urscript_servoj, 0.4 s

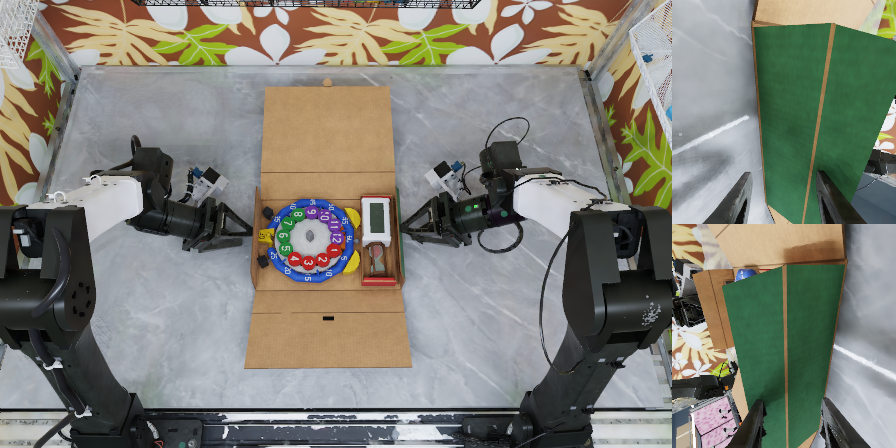R joints 4 113 66 -38 -56 6, 341 -143 57, -1 83 -56, 0 -56 -83, 41. L joints -1 115 67 -41 54 -2, 338 162 44, -1 -81 -59, 2 -59 81, 42. Camera -4 -2 854, 41 -1 -91, -1 -100 0
servoj([0.0639, 1.9691, 1.1596, -0.6651, -0.9776, 0.0987]) # right
rq_move(142) # right
servoj([-0.0111, 2.0119, 1.1631, -0.7133, 0.9443, -0.0355]) # left
rq_move(142) # left

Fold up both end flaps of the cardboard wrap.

servoj([0.1244, 1.9632, 1.1210, -0.5315, -0.9501, 0.2146]) # right
rq_move(140) # right
servoj([-0.0809, 1.9836, 1.1332, -0.5948, 0.9552, -0.1540]) # left
rq_move(140) # left
